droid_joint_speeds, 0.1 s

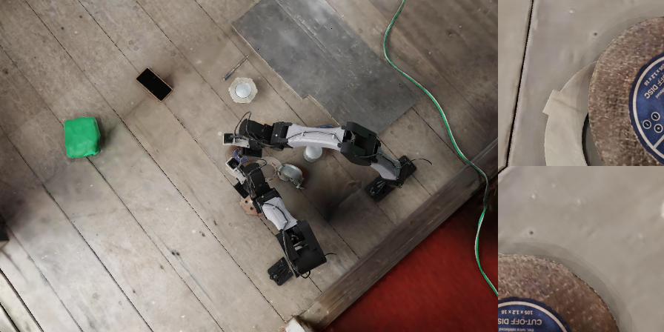R joints 37 130 98 -26 -7 -12, 433 121 19, 34 41 -84, 76 -65 0, 44. L joints -12 91 35 5 -10 -15, 359 190 8, 64 6 -77, 10 -100 1, 0. Camera 167 309 1461, 13 -11 -98, -63 -78 0

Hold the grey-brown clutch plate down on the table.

[0.03, 0.06, 0.06, -0.01, 0.02, 0.03, 0.54, 0.01, 0.00, 0.00, 0.00, 0.01, 0.01, 1.00]
